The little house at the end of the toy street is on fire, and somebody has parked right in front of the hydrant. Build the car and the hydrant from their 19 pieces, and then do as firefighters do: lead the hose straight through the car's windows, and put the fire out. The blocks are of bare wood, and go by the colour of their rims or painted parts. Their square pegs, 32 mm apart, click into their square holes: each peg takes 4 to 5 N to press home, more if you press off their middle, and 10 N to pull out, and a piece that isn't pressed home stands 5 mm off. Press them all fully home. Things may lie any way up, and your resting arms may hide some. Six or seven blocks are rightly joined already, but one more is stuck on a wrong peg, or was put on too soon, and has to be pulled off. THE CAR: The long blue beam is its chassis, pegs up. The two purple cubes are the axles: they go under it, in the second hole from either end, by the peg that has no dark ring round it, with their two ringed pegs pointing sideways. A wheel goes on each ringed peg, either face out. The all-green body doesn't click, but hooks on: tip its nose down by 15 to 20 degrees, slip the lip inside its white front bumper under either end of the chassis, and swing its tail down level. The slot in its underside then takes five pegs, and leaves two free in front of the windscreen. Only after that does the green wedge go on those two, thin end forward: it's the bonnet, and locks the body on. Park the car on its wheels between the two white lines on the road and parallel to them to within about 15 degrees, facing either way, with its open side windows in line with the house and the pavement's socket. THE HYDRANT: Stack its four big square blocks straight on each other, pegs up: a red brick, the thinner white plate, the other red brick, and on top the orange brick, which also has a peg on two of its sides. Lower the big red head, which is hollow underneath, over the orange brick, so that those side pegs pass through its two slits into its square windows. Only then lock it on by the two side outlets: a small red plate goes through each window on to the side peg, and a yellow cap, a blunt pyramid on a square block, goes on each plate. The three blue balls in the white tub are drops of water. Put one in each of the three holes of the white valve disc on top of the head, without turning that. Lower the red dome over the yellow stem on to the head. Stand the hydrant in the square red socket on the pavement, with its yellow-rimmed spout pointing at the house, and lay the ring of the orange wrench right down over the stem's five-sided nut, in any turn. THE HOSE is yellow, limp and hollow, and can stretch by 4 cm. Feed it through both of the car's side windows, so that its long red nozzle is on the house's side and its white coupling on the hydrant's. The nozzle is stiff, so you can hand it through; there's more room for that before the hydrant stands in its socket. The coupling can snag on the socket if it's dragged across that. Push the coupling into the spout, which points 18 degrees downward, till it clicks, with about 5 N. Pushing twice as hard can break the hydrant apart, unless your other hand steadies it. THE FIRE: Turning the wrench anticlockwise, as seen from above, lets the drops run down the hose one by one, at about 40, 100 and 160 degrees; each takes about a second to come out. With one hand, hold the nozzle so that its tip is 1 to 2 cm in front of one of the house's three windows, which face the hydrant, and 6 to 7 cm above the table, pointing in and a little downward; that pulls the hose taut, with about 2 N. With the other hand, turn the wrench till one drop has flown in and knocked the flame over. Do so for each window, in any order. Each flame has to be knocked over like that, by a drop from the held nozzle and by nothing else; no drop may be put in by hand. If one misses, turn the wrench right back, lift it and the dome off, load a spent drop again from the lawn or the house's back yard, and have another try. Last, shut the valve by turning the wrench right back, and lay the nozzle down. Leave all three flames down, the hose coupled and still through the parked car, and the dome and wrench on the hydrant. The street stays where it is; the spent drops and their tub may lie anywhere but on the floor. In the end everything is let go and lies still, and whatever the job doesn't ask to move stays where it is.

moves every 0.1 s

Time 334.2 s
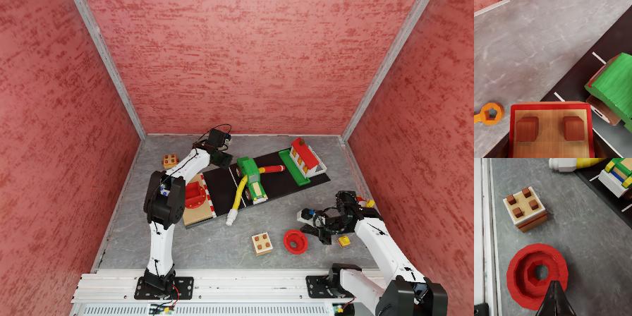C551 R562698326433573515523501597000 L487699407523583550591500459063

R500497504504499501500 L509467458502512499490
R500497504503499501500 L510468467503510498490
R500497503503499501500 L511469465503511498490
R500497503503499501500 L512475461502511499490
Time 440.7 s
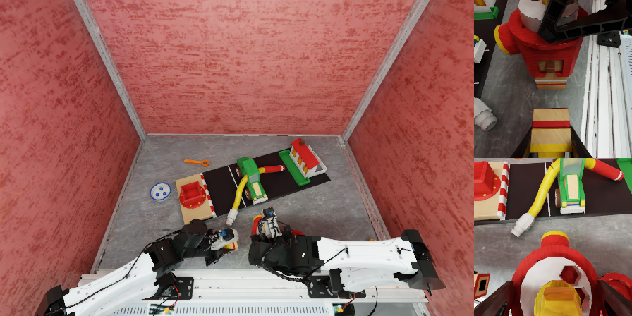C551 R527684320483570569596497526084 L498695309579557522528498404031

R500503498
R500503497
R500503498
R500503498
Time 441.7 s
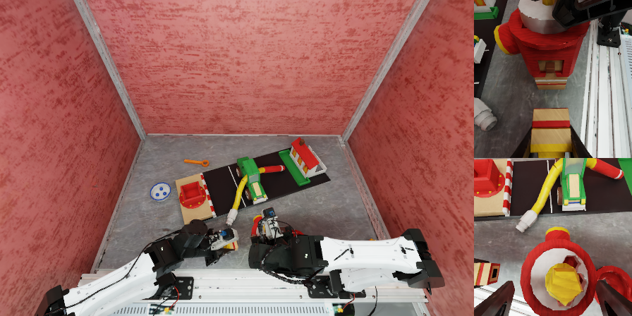C551 R527679316483574566596496528084 L498695309579557522528498404031

R533492485488495491500
R539495489488493490468
R543499495487492490468
R543500496487492490483
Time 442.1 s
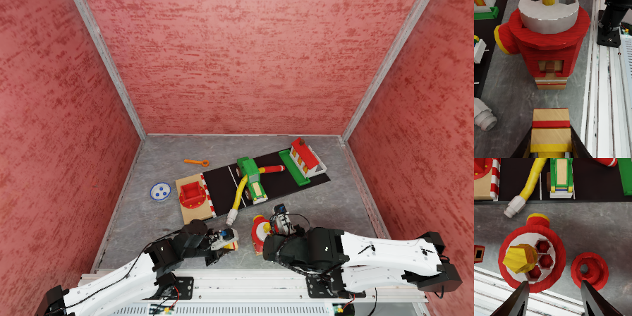C551 R538675315487581557595493531052 L498695309579557522528498404031

R546501495486490489500
R546504493485488487500
R542505493485488488500
R542507493484486489500
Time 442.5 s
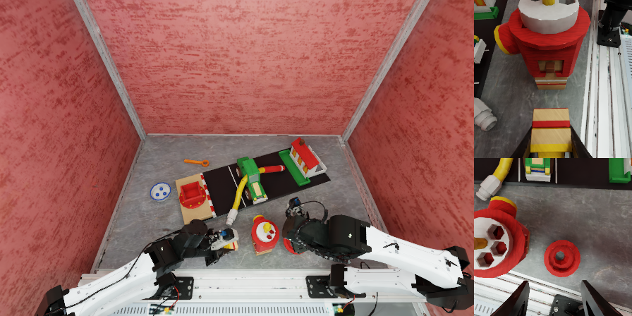C551 R553675316494588546593488535052 L498695309579557522528498404031

R543508492484485489500
R539508492485485491500
R538512491484484491500
R537515491483483490500
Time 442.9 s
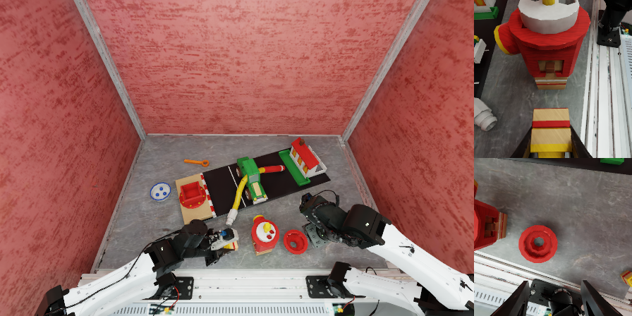C551 R565675317499593536591485540052 L498695309579557522528498404031

R534517492484483491500
R533520491483481492500
R534522492483481493500
R531521493484482494500
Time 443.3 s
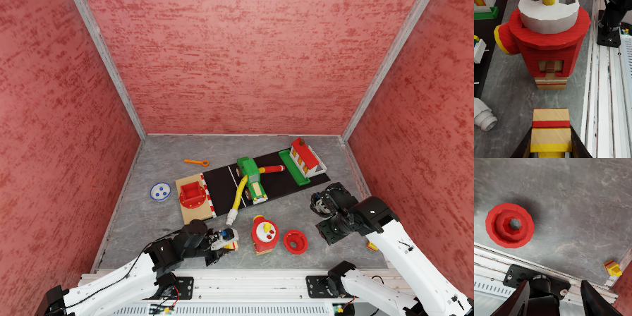C551 R581680318508597521587482547052 L498695309579557522528498404031

R529521494484481494500
R530522495484480494500
R528522496484482495500
R530522498485483495500
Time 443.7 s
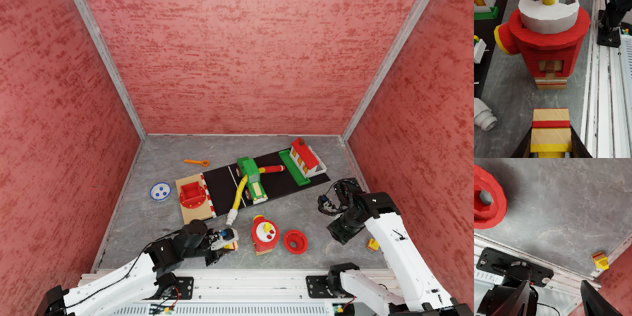C551 R593685318515599507581484557052 L498695309579557522528498404031

R532521501486483495500
R531520502487484495500
R534520502487485494500
R536520503487485493500
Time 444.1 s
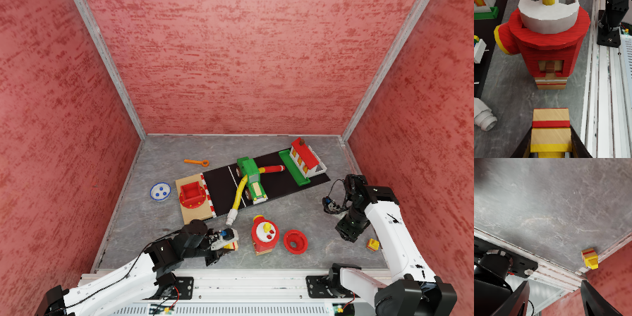C551 R602689319520598496575487565052 L498695309579557522528498404031

R534519502488487493500
R535519503487487493500
R537520503487487493500
R531518502489488494500
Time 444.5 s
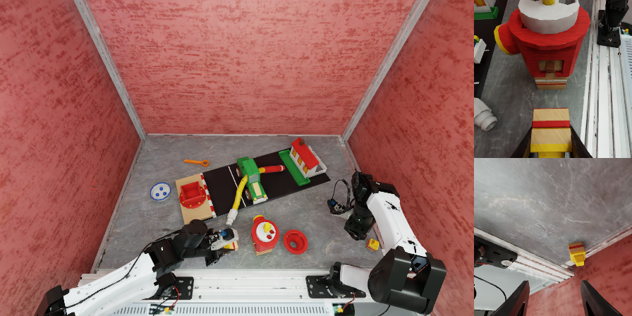C551 R615695321529594485569491572052 L498695309579557522528498404031

R531517501489489494500
R529515501489489494500
R526514500490491495500
R522514499491492496500
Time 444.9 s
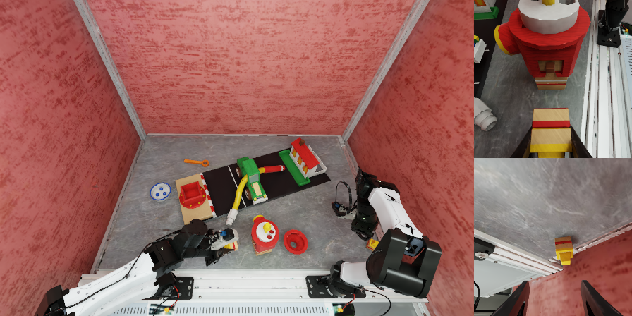C551 R624698323536591479563493577052 L498695309579557522528498404031

R518512498492493497500
R516512497492494498500
R513511496492494498500
R509511495494495499500
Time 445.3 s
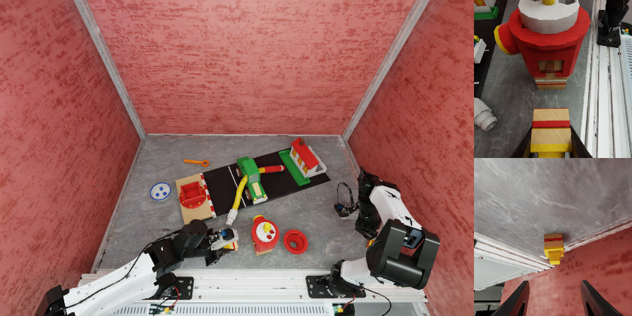C551 R630701324541588476560494580052 L498695309579557522528498404031

R506511494495496500500
R505512492495497501500
R504513492495497501500
R504513492495497501500
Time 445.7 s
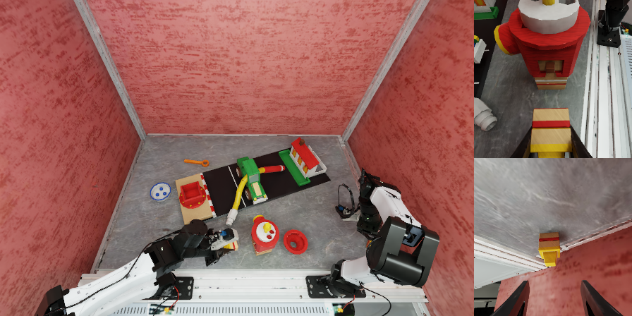C551 R633703324543587475558494581052 L498695309579557522528498404031

R501511493496497502500
R500509493496497502500
R498507493496498502500
R497507493496498502500
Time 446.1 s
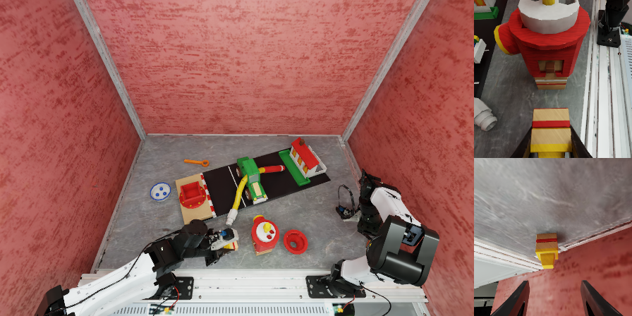C551 R634703324544586475558494581052 L498695309579557522528498404031

R496507492496498502500
R496506492496498502500
R496506492496498503500
R496506493496498503500
R496506493496498503500
R496506493496499503500
R496506493497499502500
R496505493497499502500
R496505493497499502500
R496505493497499502500
R496505493497499502500
R496505493497499502500
R496505493497499502500
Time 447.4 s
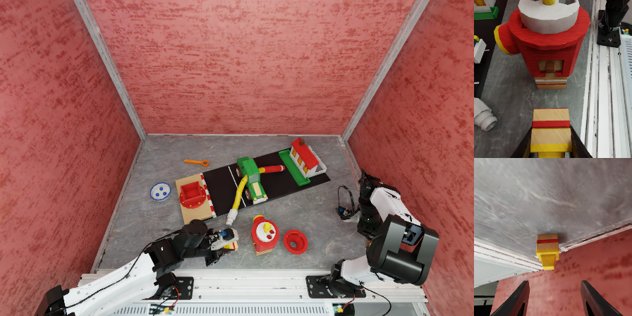C551 R634704323544586474557495582052 L498695309579557522528498404031

R496505493497499502500
R497503495498499502500
R498501497
R499500499
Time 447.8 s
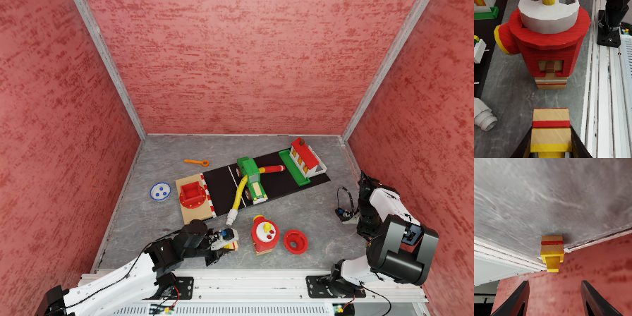C551 R633705322543586473557497582052 L498695309579557522528498404031

R499500499
R499500499
R498500498
R499500499
R499500499
R501506497
R504511495499499501500
R507518493
R509521494
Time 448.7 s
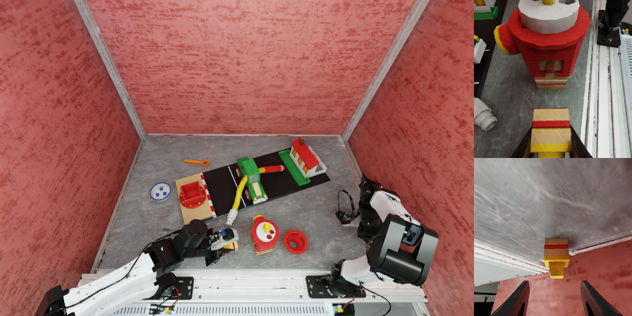C551 R634707320542586472557499582052 L498695309579557522528498404031

R508516497
R509514500
R509513501
R508513500
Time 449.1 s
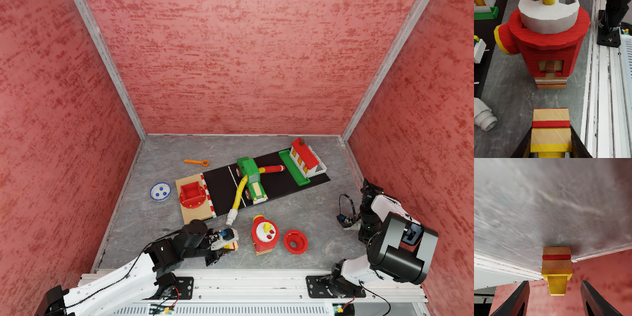C551 R636713319542586472557499582052 L498695309579557522528498404031

R506512499
R506510500
R506509499
R505508499
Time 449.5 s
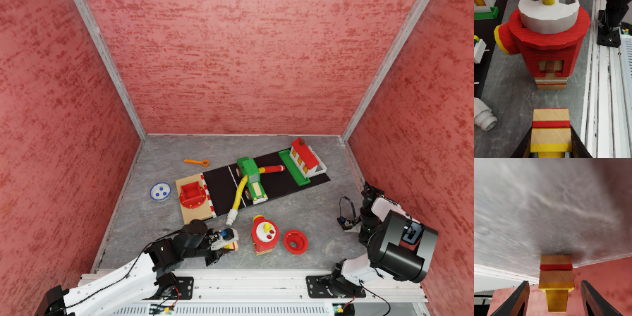C551 R638716318542587473557498582052 L498695309579557522528498404031

R504508499
R505508499
R504506499
R503504500
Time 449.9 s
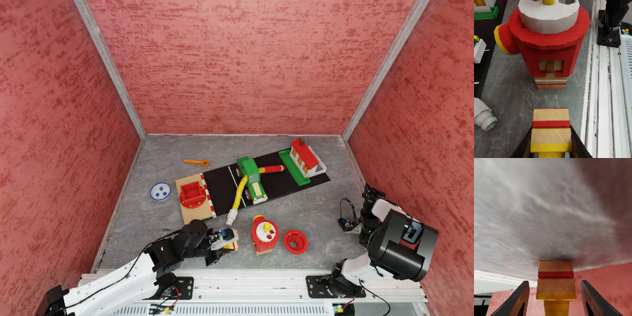C551 R639717318542587473557498582052 L498695309579557522528498404031

R501502500
R501502500
R500502499
R500502499
R500502499
R500502499
hold
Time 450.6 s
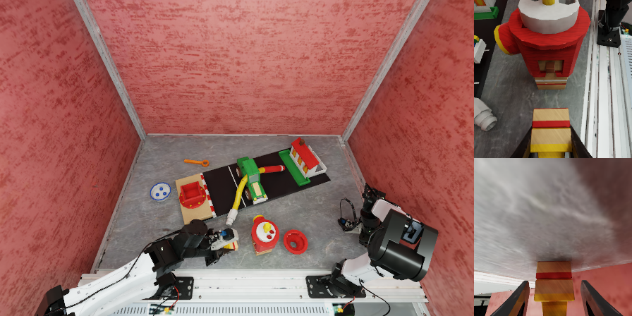C551 R639718318542587473556498582052 L498695309579557522528498404031

hold
hold
hold
hold
hold
